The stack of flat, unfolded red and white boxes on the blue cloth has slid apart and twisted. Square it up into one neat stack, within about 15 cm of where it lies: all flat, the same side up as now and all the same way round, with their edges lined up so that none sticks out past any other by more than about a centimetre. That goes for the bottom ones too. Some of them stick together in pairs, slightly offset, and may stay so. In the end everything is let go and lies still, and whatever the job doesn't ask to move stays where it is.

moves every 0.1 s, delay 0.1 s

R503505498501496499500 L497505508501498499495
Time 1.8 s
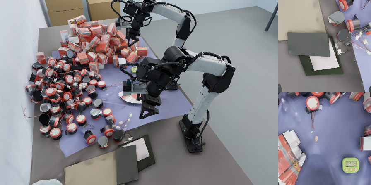C544 R483649515455589494486500599094 L500646379452587494489501599094

R506510496501492499500 L493510517501496498495
R510517493502487498493 L488515528502494496490
R513518490502483499493 L485517532502490496492
R511509489501485502500 L487513522501489498500
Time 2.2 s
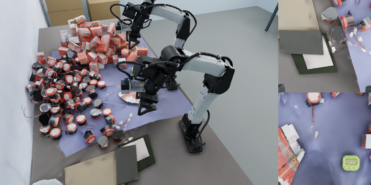C544 R486655514461592492479499598088 L498650389456590496490500599083

R511508488501483503494 L486516521501487497490
R511510487501482502494 L485516522501485497490
R513515485501479501500 L482519530502486497495
R514517484501478500494 L481521531502485496490
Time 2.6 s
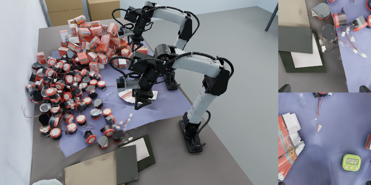C544 R489660512464593489465498594082 L494656398461592494483499599073

R514517483501477501494 L482521530502484496490
R514516483500477501500 L482520531501484496494
R515516483500477501494 L482519531501484497490
R514516483500477501494 L482516532501484498490
